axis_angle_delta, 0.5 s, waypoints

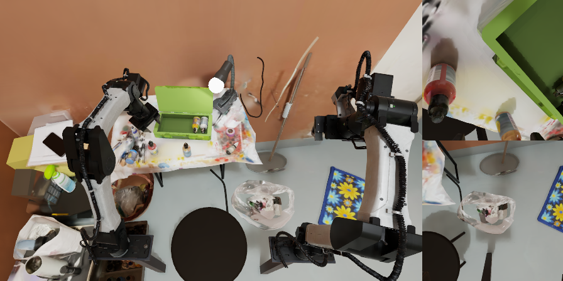R 274 -361 312, 47 -1 -88, -4 -100 -1, 94. L 434 241 141, 17 -20 -97, 71 -66 26, 46. Camera -136 -17 855, 57 2 -82, 2 -100 -2

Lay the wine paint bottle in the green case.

right position: 0.0 0.0 0.0
left position: -3.7 2.9 0.8; rotation: -0.54 0.51 0.67 28.2; gripper: 5.6
